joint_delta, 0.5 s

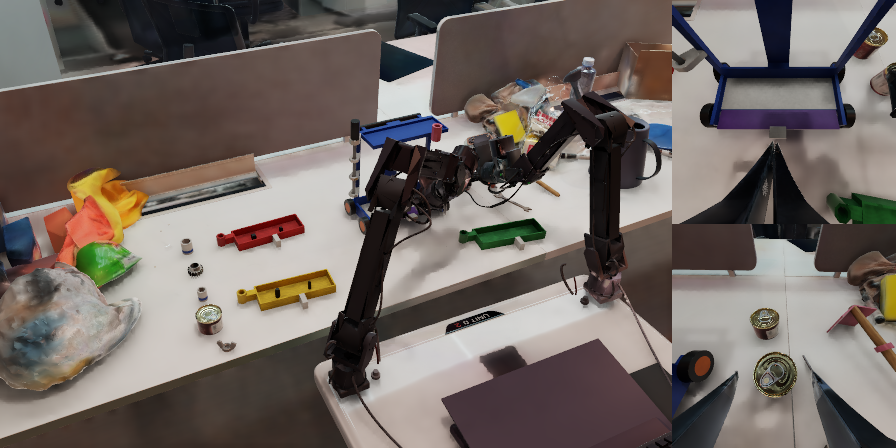R joints 6 105 45 32 4 2, 476 -270 55, 86 1 -50, 2 -100 0, 78. L joints -56 120 91 -33 -36 -49, 359 -47 82, 67 2 -74, 3 -100 1, 0. Camera -663 619 930, 73 -32 -60, -40 -92 0

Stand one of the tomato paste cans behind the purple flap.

R499562521542499501501
